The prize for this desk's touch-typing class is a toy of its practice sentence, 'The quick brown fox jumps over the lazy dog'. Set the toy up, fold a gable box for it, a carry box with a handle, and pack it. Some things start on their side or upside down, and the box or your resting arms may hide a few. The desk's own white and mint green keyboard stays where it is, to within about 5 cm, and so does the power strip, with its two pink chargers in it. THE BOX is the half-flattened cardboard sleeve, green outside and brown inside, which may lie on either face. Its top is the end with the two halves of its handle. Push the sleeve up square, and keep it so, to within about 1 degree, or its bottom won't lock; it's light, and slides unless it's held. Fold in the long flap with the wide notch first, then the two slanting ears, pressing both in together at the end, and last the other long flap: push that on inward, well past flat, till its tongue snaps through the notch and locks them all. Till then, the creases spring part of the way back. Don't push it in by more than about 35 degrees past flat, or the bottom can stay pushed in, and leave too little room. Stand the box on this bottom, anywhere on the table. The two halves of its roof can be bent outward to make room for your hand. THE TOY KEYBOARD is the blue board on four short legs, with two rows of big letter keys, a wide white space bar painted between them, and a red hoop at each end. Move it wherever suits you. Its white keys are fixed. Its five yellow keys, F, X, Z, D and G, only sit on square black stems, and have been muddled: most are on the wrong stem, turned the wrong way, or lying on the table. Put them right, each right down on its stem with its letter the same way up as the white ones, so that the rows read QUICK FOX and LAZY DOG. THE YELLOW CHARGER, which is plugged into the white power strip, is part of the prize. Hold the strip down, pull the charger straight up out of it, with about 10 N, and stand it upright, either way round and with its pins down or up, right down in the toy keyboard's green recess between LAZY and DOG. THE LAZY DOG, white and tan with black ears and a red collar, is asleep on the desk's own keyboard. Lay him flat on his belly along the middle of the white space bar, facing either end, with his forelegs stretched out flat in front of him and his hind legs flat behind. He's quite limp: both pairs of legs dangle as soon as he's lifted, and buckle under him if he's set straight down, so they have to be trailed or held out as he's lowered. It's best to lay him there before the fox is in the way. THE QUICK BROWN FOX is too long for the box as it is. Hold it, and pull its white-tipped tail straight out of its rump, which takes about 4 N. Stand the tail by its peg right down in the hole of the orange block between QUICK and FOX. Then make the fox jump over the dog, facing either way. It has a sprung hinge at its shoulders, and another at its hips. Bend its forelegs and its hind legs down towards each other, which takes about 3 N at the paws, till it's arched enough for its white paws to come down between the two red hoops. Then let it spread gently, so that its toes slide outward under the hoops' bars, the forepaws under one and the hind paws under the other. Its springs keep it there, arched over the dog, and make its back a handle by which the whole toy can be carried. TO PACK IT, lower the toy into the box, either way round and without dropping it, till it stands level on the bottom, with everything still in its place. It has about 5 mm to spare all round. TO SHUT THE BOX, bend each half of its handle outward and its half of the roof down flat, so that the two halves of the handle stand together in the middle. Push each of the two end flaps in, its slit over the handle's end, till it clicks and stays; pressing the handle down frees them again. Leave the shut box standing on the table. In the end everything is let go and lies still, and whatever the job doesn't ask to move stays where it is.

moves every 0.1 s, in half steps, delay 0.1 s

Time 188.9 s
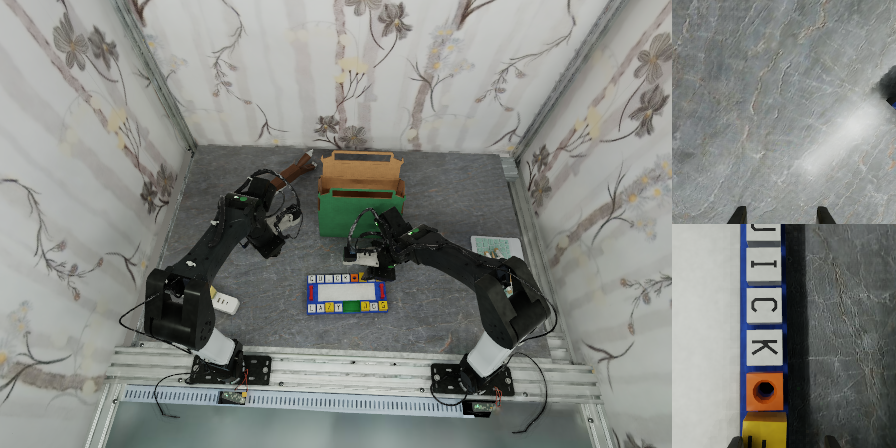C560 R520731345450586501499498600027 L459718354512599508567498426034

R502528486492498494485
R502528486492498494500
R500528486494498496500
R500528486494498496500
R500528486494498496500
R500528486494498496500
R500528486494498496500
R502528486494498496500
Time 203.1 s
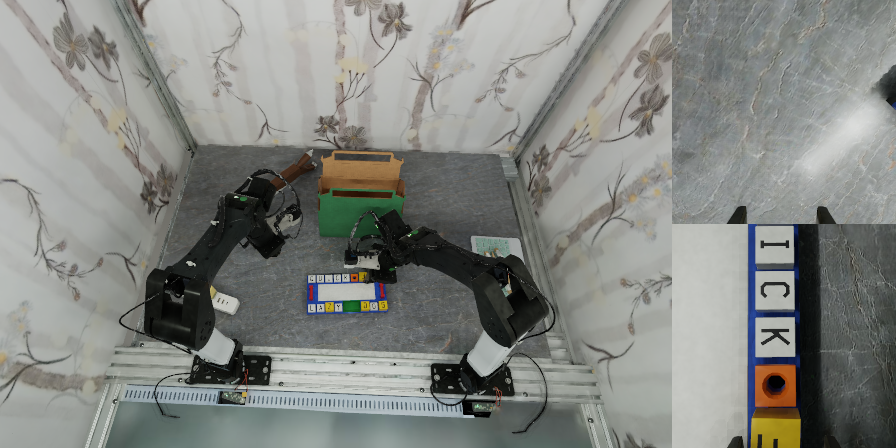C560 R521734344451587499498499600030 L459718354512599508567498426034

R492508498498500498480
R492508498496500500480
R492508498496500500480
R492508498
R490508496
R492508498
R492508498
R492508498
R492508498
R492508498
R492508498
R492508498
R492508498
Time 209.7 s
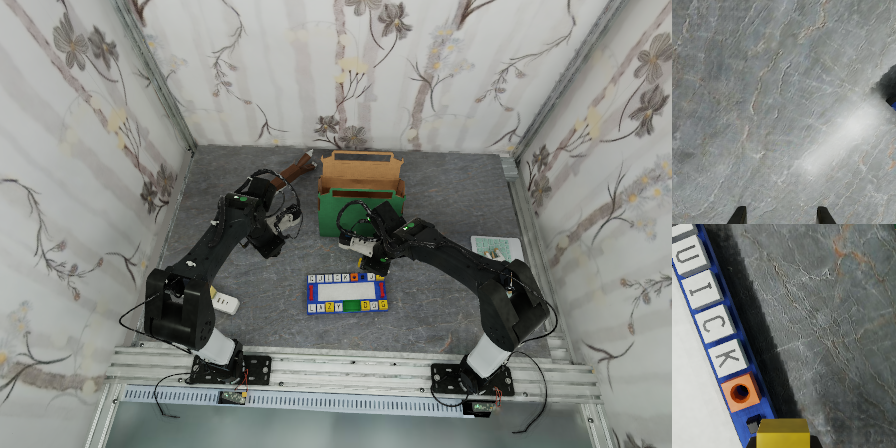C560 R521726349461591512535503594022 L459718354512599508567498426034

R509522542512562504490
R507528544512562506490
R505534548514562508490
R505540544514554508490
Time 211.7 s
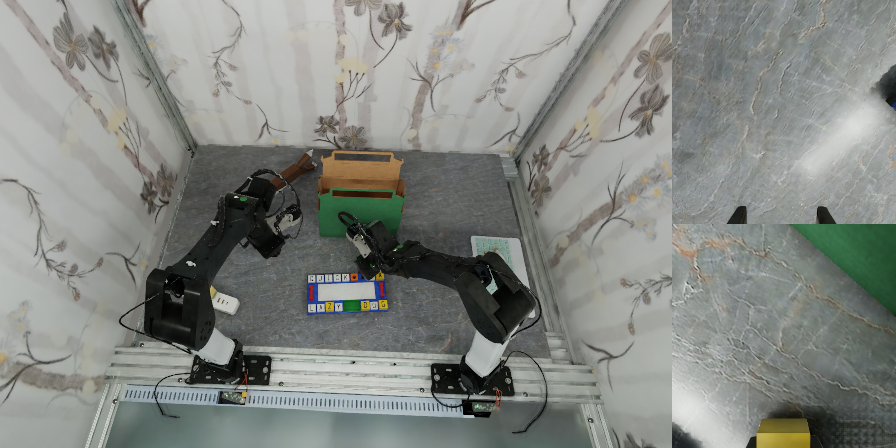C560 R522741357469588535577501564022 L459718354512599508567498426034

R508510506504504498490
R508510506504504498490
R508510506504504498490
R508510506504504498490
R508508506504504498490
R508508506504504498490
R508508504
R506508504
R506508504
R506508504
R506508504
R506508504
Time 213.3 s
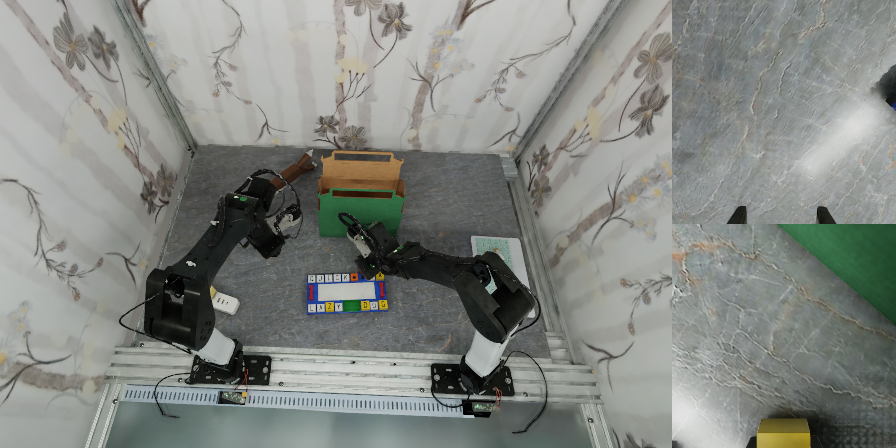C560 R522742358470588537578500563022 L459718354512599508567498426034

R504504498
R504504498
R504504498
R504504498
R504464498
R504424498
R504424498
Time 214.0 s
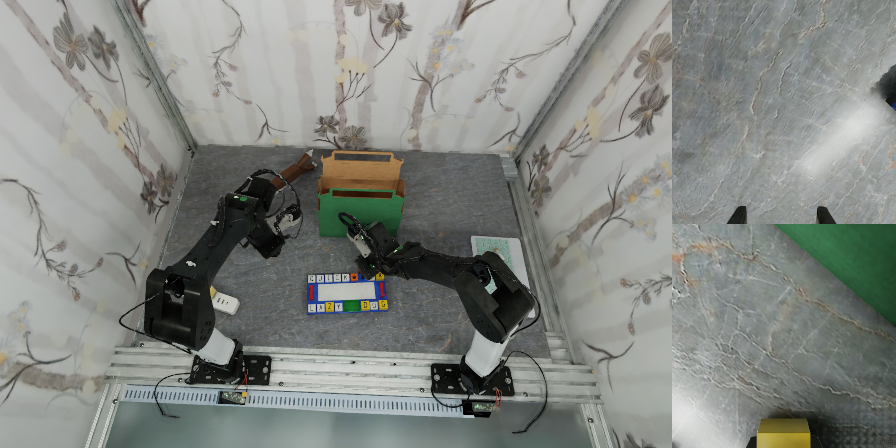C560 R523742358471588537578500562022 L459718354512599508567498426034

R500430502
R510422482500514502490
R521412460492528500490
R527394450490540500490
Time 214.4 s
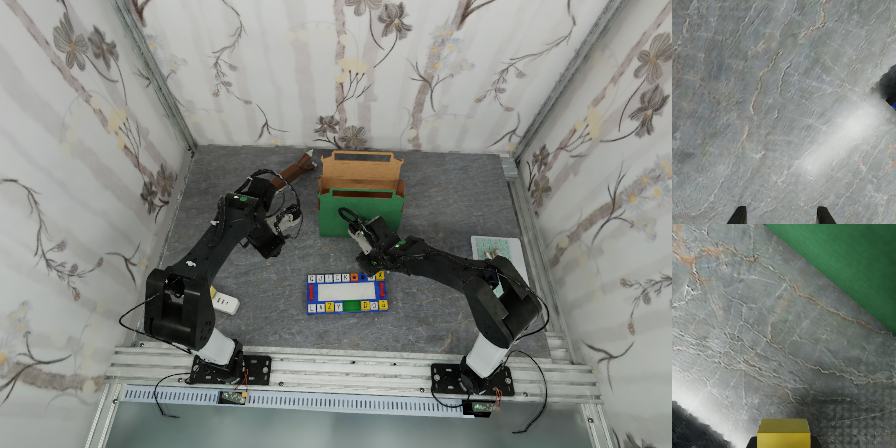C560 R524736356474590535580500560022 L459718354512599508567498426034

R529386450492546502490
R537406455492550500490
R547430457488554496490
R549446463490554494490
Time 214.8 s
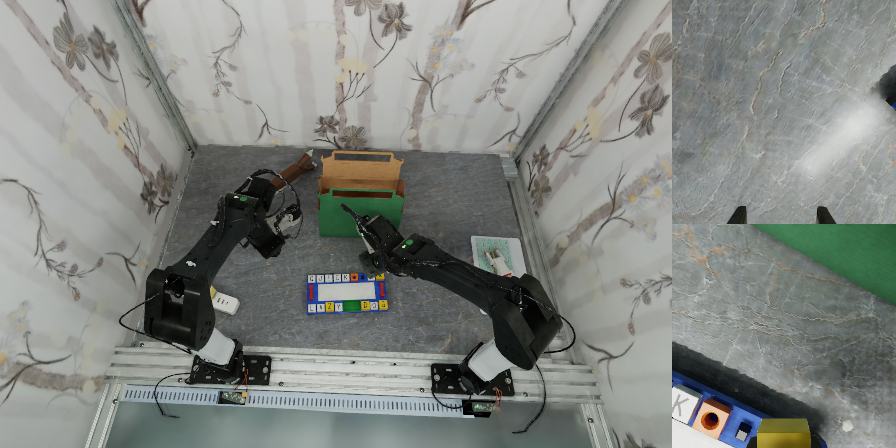C560 R527722349481591536590502543022 L459718354512599508567498426034

R550450469492556494490
R550452473498556496490
R548454479500556498490
R548462487504556498490
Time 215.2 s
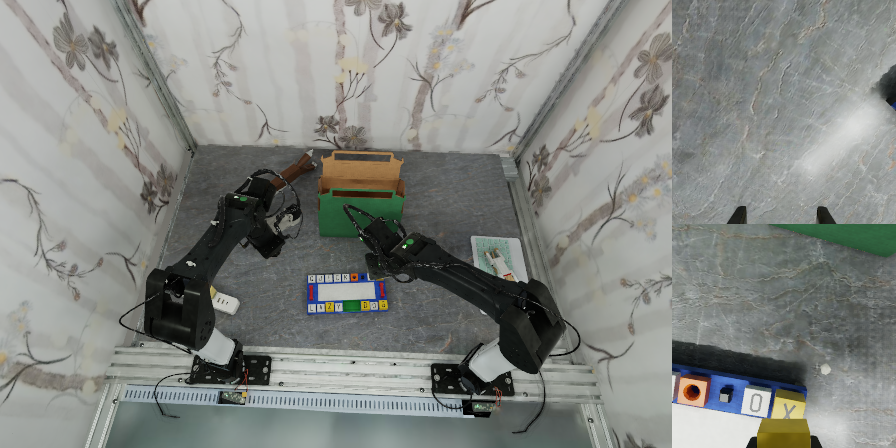C560 R533720344494594534598499519022 L459718354512599508567498426034

R548468493506556498490
R546474497508554498490
R546478501510554498490
R546490505510554498490
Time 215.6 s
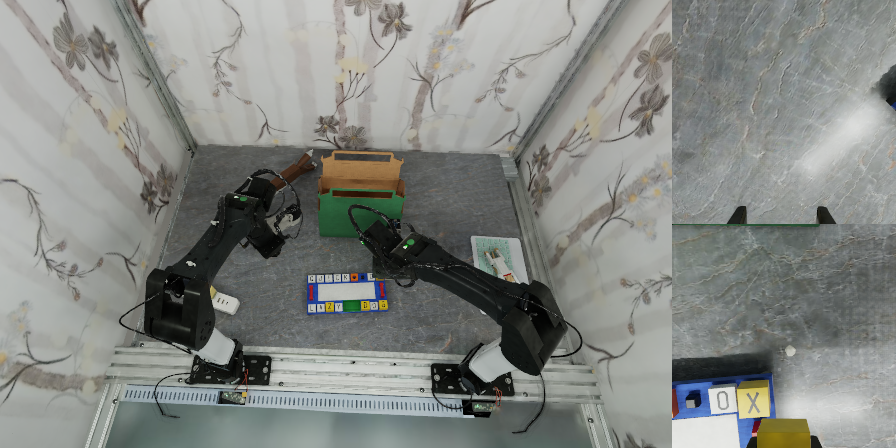C560 R539719342506594534600497493022 L459718354512599508567498426034

R548500509510554496490
R552514511510554494490
R556526513510556492490
R560540519510556490490
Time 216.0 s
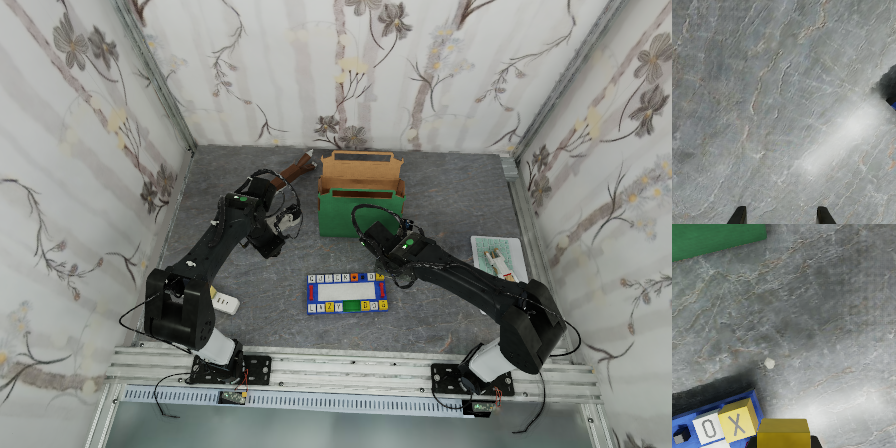C560 R544721343514592535595497469022 L459718354512599508567498426034

R556544525512556492490
R555548535516556492490
R551546535516552494490
R540532531516540494490
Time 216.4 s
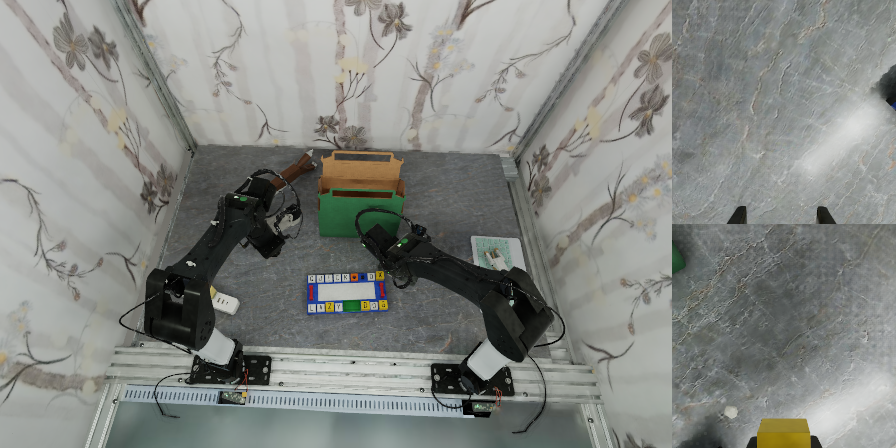C560 R550730345527591532583495445022 L459718354512599508567498426034

R532526526514530496490
R526522522512524496490
R526522518510520494490
R524520514508516494490
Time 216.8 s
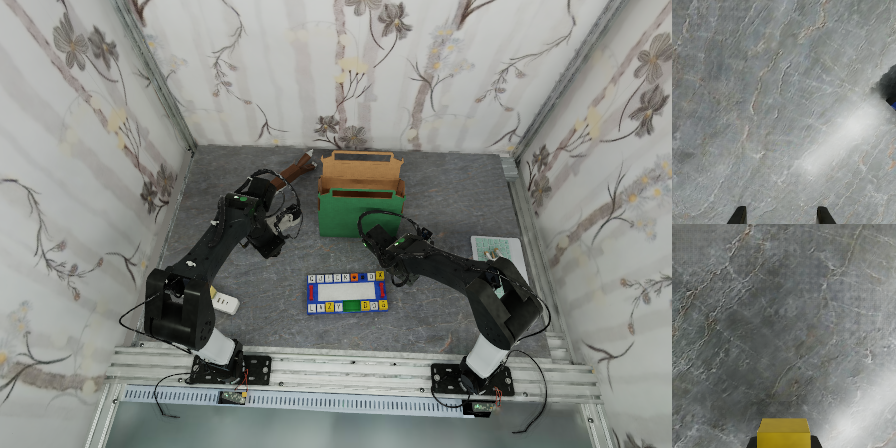C560 R553736348532589532574497433022 L459718354512599508567498426034

R524516512506514494490
R520506510506510494490
R518504508504508494490
R518506504502506494490
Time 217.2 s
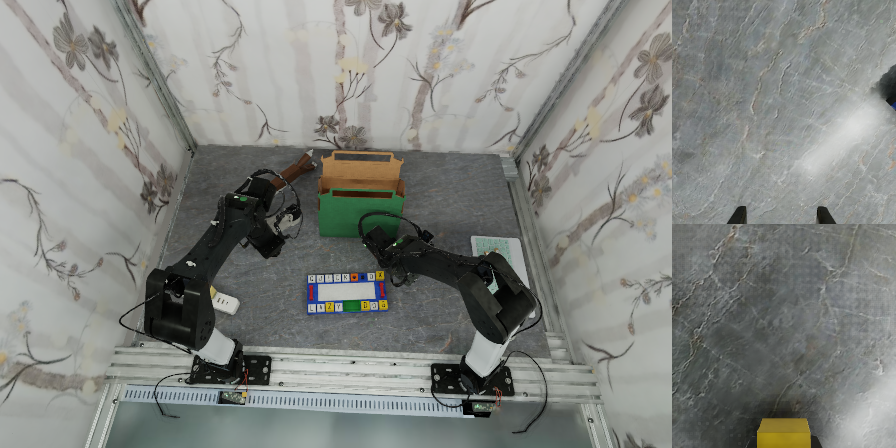C560 R554740350534588532571499429022 L459718354512599508567498426034

R518510502502504494490
R518512500500504492490
R518510500500502492490
R516502502502502494490
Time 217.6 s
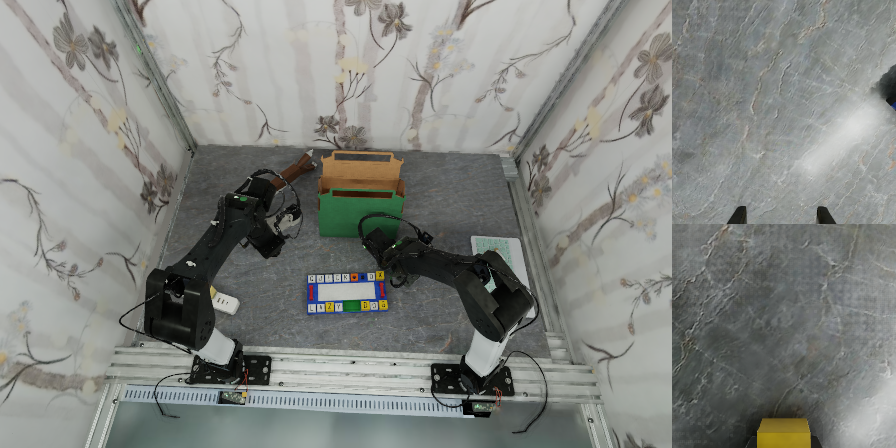C560 R554742350534588532570499429022 L459718354512599508567498426034

R516500500500502494490
R516500498500502494490
R516500498498502494490
R516500496498502494490
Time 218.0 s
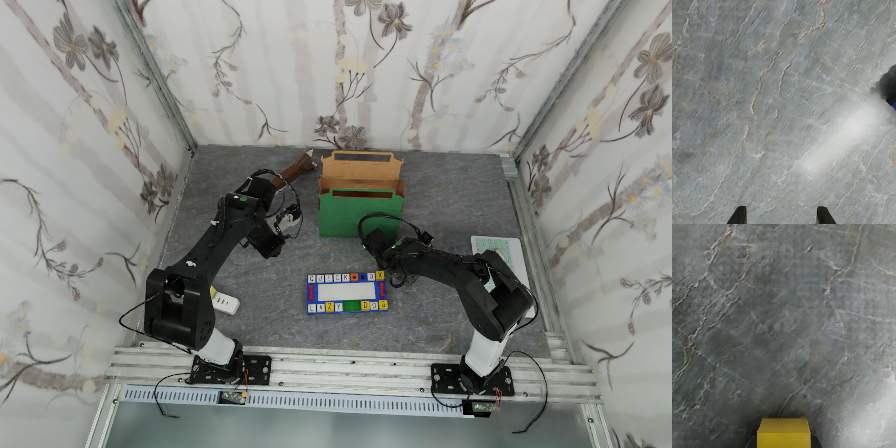C560 R555742350535588534570500429022 L459718354512599508567498426034

R516500496498502494490
R516500496498502494490
R516500496498502494490
R516500496498502494490
R516500496498502494490
R514500496498502494490
R514500496
R512500496
R510500496
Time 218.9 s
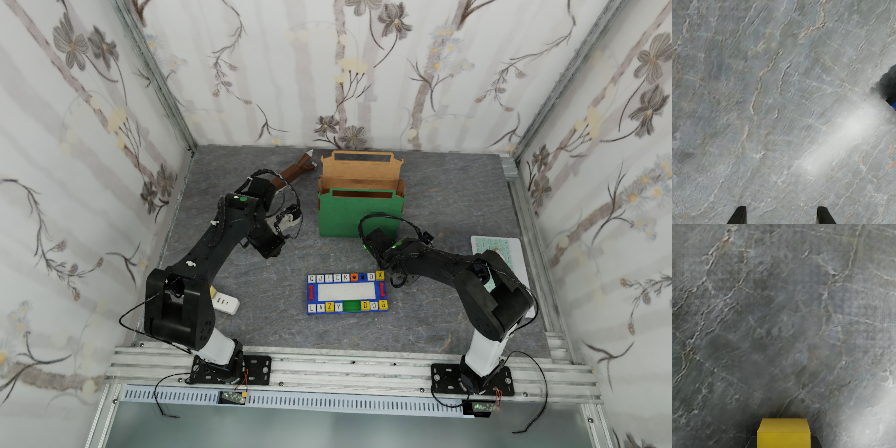C560 R555742351535587534570500428022 L459718354512599508567498426034

R510500494
R510500494
R510500494
R510500494
R508500494
R508500496
R508500496
R506500496
R506500496
R504500496
R504500496
R504500496
R504500496
R504500496496500498519
R504500496498500498519
R502500496498500500517
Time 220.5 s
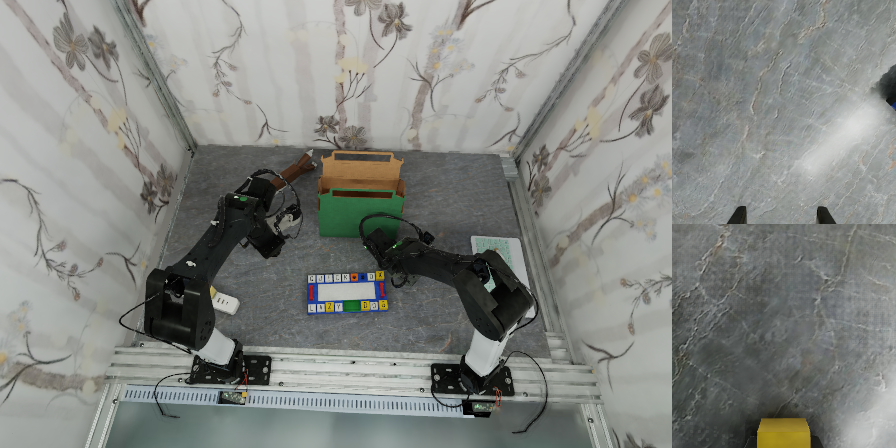C560 R556742350537587533569498428031 L459718354512599508567498426034

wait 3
R490472494
R482442486
R476416480
R472414490504500506500
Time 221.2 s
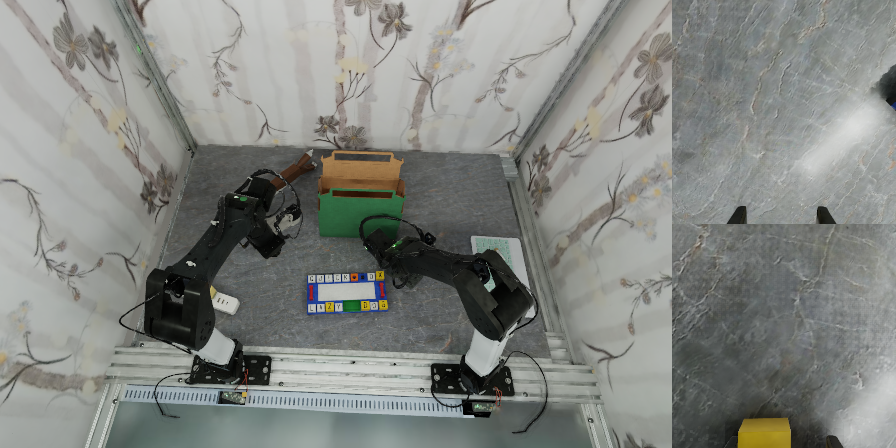C560 R557741348540587530568494427040 L459718354512599508567498426034

R474432496506498508500 L524490486500504500500
R486460496504500506500 L548480469500510502500
R488476496 L563472457498514504500
R502470502496492504505 L571468457502512502500
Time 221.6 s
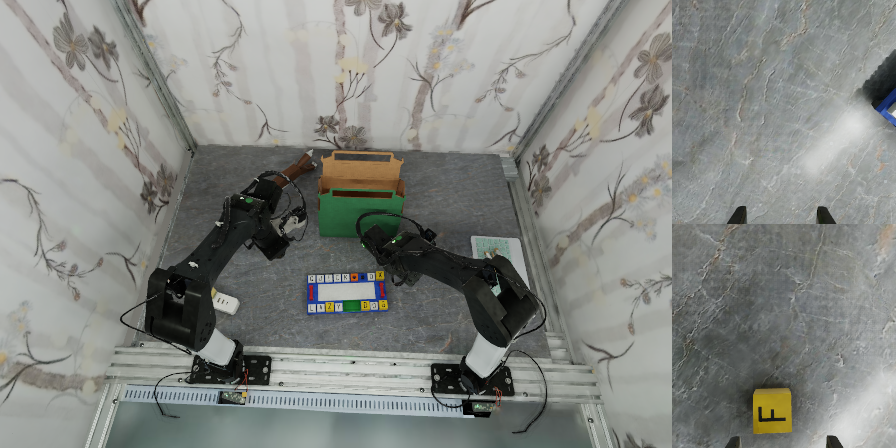C560 R556734347540587530568494427040 L464718352512599507563498423034

R516464504488484504505 L569464463506508502500
R526458504484478504500 L570466469506506500500
R536454505480474504500 L574470473508504500500
R536456503478470506500 L576474477508504500500
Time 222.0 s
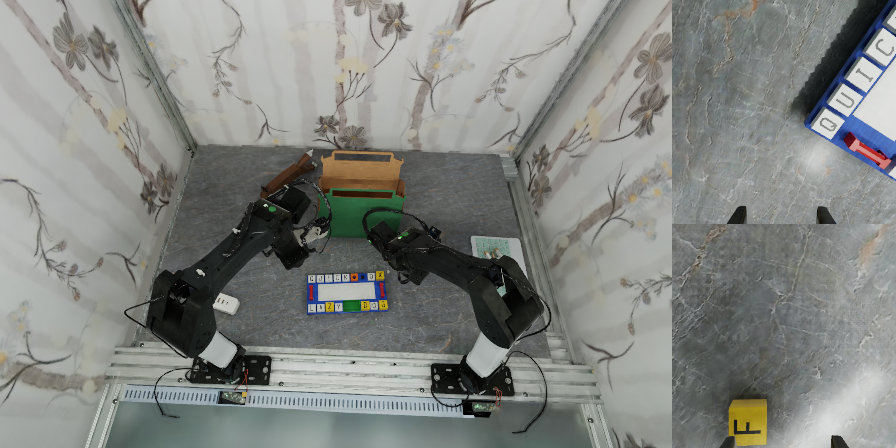C560 R561732347540588525571488430044 L476714345512599506555498417034

R532460504476468506500 L574480479506502500500
R534462503478466508500 L578488485506500500500
R534462503478464508500 L580496491504496500500
R532460506480464510500 L580502493504496500500
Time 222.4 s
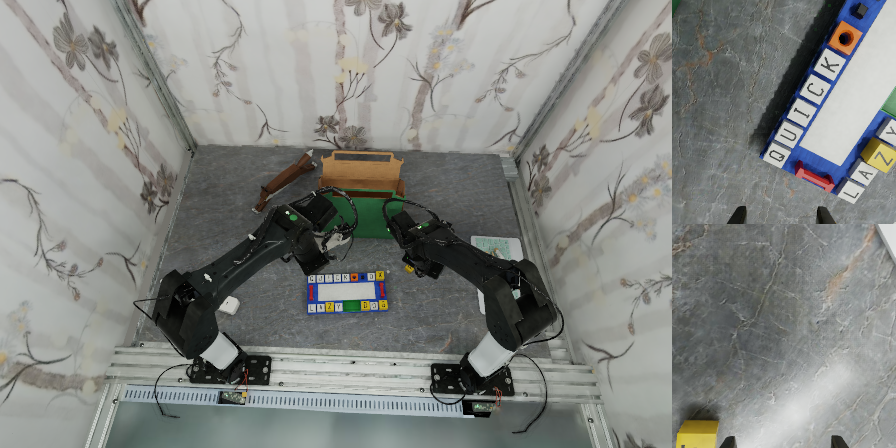C560 R570730347538591517577478440044 L490711340515599508550500413034

R534462505480464512500 L584504499506494498500
R534464507482462514500 L588504505508492496500
R536462509484462516500 L590504509508490496500
R536462511486460518500 L592508513508488494500
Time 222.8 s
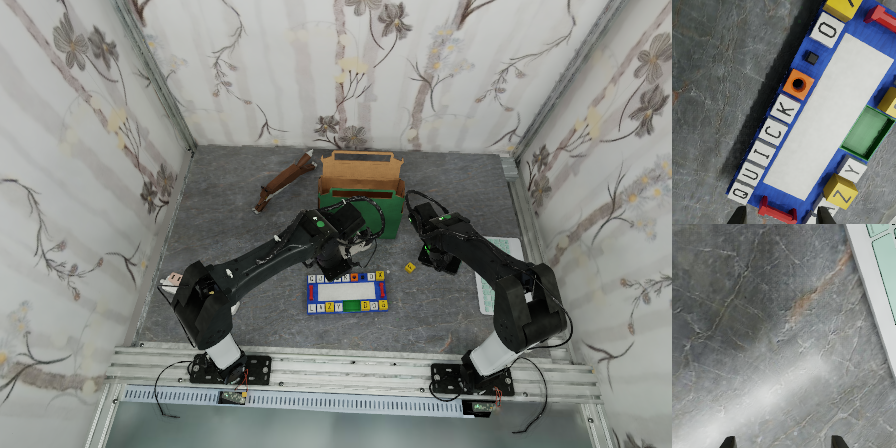C560 R579728346534594508584473453044 L503712337515599508548500412034

R536462513488460518500 L592512515508486494500
R536464513490460518500 L590514517508486494500
R538466513492458520500 L592518521508484492500
R540466513494456522500 L592520523508484492500
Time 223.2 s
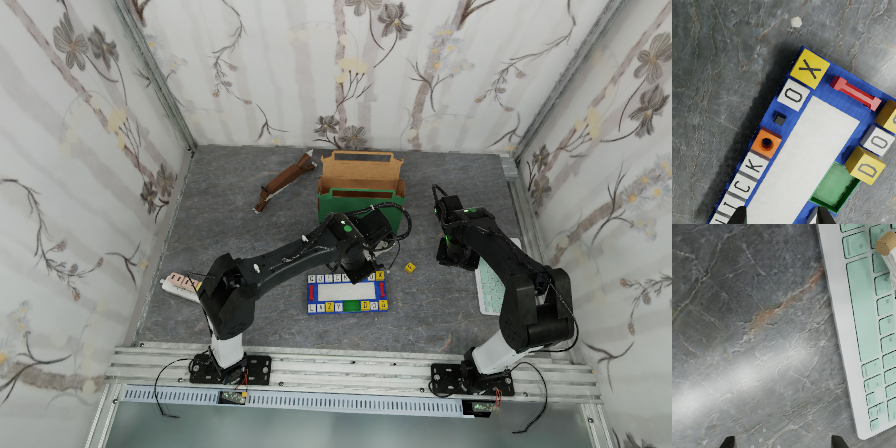C560 R589726346528596501591474468044 L517715337516598509551500414034

R540466515496456522500 L590522525508482492500
R540468519500454522500 L590524529508482492500
R540470521502454522500 L590526531508480492500
R540472521504454522500 L588528531508480492500
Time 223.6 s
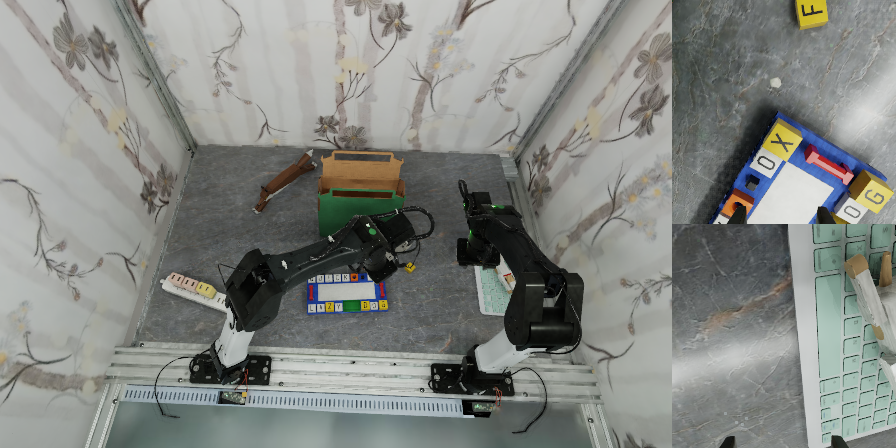C560 R599726345520598497597480483044 L530719340518598512556500417034

R540474521506454522500 L587534535506478492500
R542478523508452522500 L583538537506478492500
R540482523508452520500 L579540539506478494500
R542488523510452520500 L567546535506482494500
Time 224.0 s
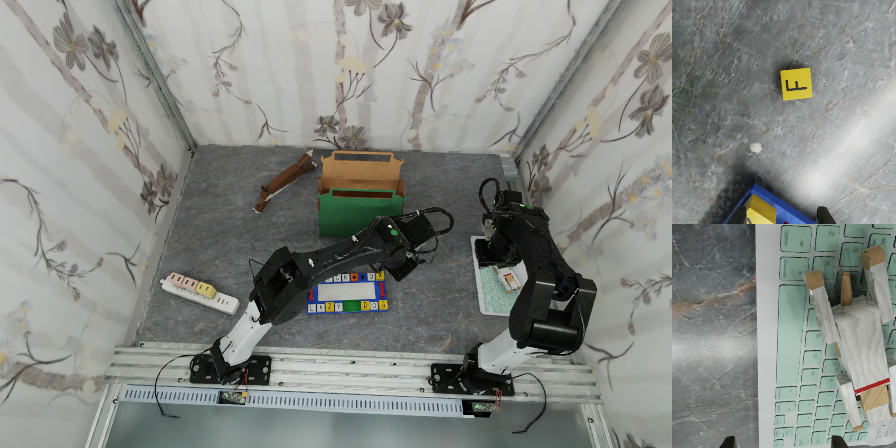C560 R609724345512599497599488499044 L543724344521597514562498422034

R540490525512452518500 L552548529506484496500
R536490525514456518500 L536546523504488498500
R524488532516462514500 L530536522506490498500
R517494536518468512500 L524520518506492498500
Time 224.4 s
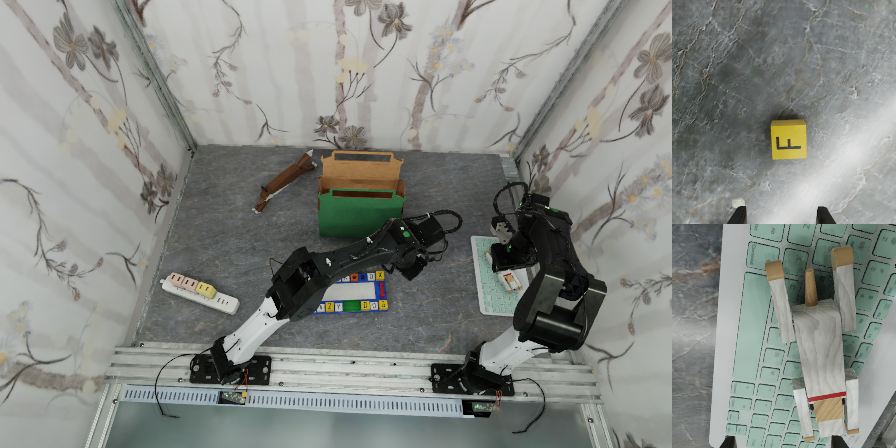C560 R617726344505600497599496515044 L550732347521597516567498425034

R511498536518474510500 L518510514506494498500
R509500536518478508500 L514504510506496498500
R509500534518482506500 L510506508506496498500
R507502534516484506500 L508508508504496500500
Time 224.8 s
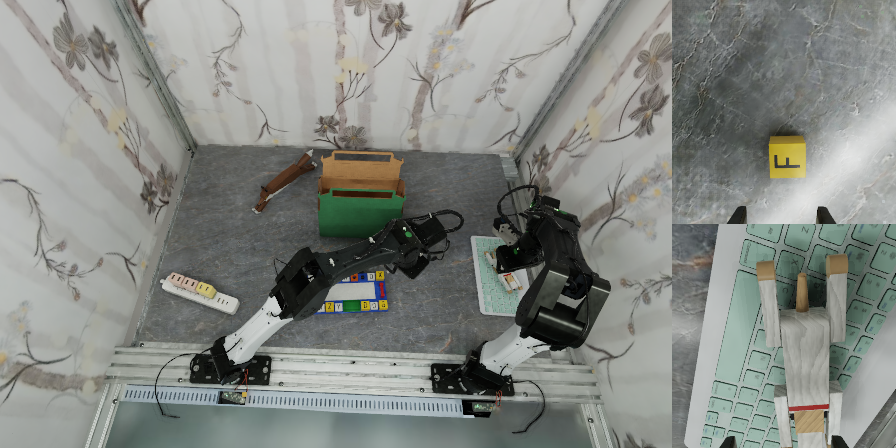C560 R620727345501600500597499524044 L552732348521596517568498426034

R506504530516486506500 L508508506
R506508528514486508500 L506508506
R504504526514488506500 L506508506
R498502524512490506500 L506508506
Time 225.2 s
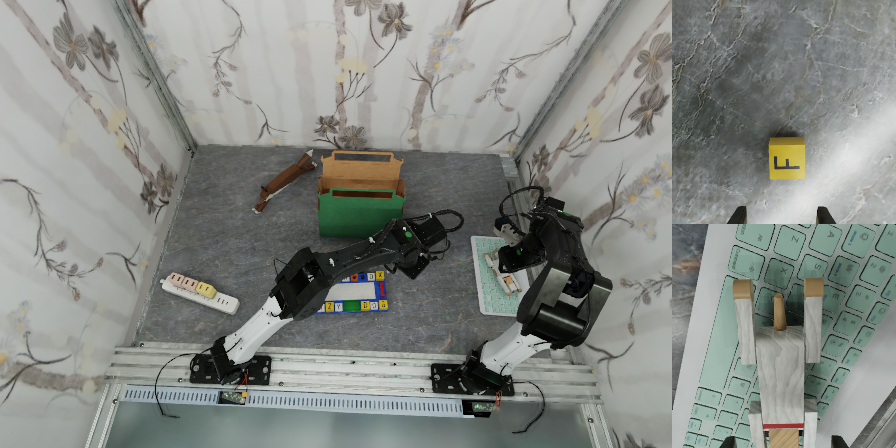C560 R622729346500600502596499528044 L552732348522596517568498427034

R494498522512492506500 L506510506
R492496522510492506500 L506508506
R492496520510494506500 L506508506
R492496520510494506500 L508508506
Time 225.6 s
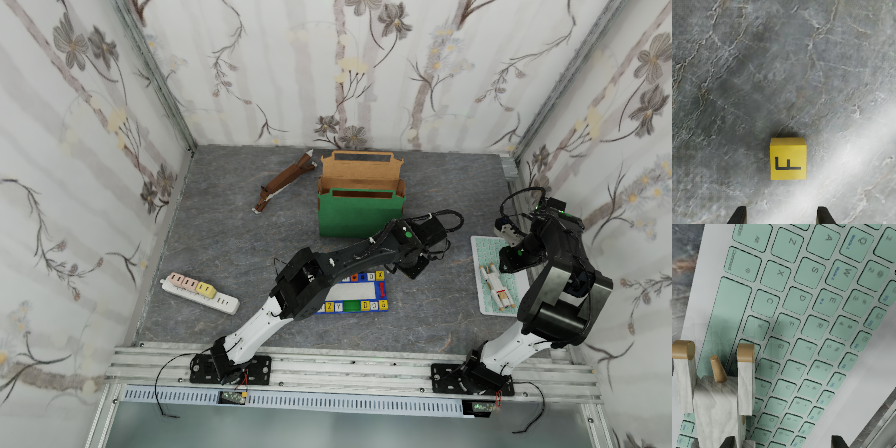C560 R623729346500600502595499530044 L552733348521596517568498427034

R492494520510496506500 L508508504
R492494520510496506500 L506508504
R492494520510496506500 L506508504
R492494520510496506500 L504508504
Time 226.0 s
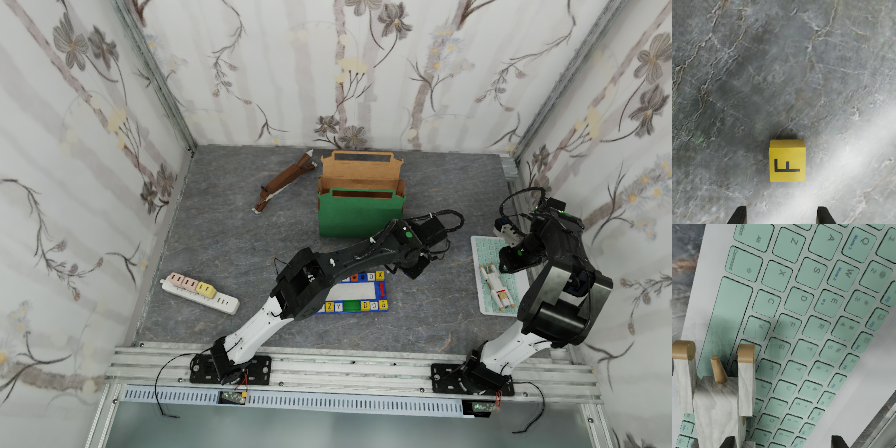C560 R623729346500600502595500531044 L552733349521596517568498427034

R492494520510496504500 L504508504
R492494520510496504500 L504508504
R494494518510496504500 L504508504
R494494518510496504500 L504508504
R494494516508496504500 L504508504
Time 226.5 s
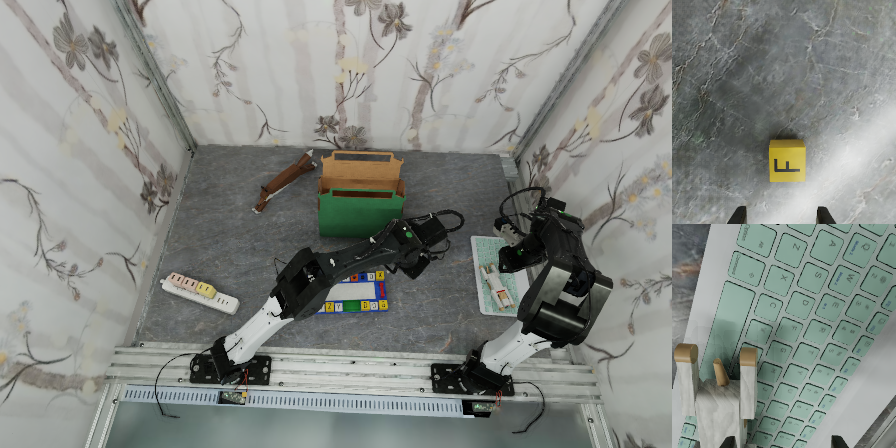C560 R623729347499600503595500531044 L552733349521596517568498427034

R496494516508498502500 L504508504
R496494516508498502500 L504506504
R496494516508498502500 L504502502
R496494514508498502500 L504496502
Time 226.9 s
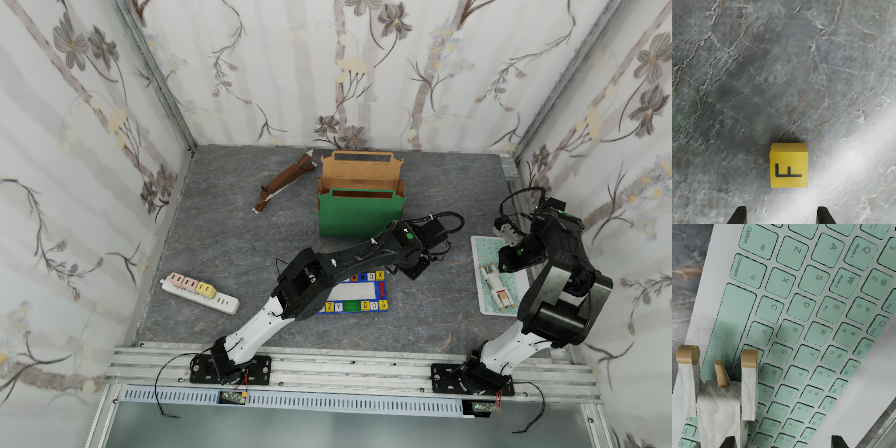C560 R622729347499600503595500531044 L552734349520596518569499427034

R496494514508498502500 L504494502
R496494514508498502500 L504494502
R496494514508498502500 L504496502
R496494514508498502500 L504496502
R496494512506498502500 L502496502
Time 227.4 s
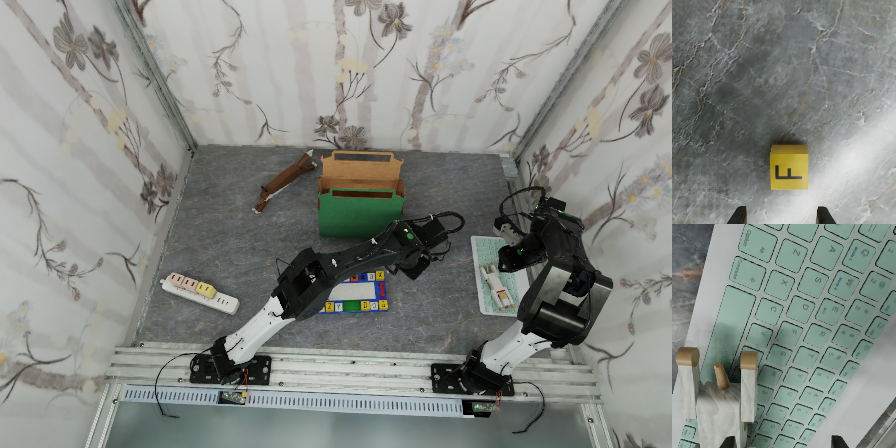C560 R622729347498600504595500531044 L553734349520596518569499427034

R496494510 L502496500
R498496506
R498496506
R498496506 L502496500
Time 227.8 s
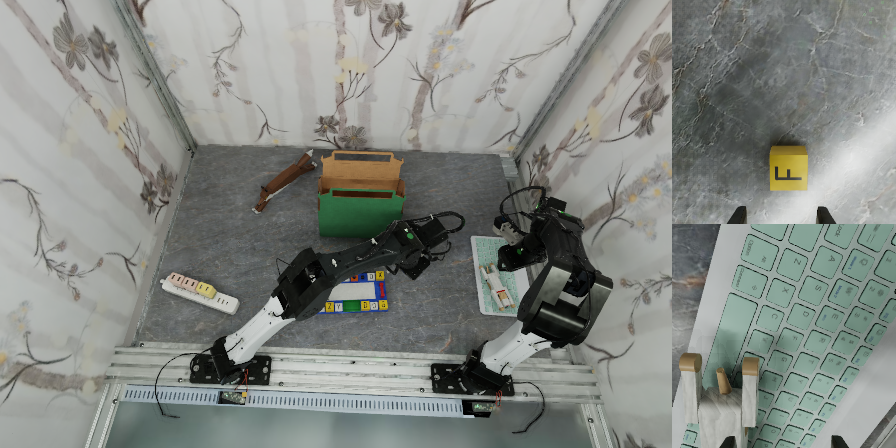C560 R622729348497600506595501532044 L553734349521596518569499428034

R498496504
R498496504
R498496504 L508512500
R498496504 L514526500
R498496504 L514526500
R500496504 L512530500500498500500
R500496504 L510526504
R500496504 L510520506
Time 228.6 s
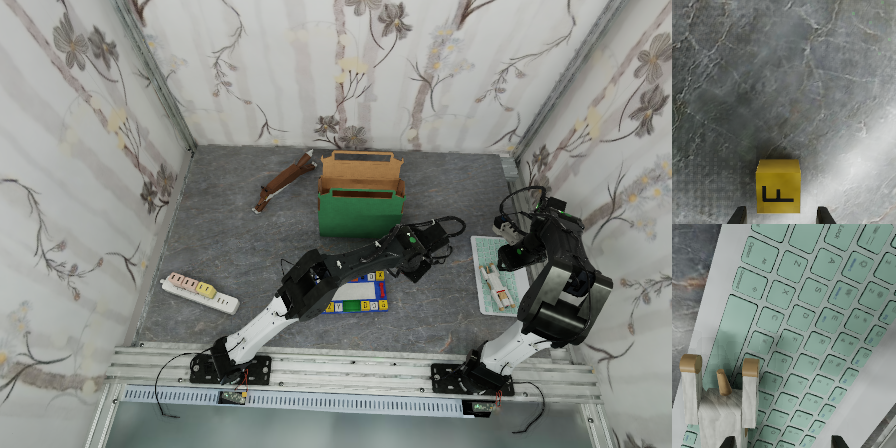C560 R622729348497600506595501532044 L554739349520596518569499428034

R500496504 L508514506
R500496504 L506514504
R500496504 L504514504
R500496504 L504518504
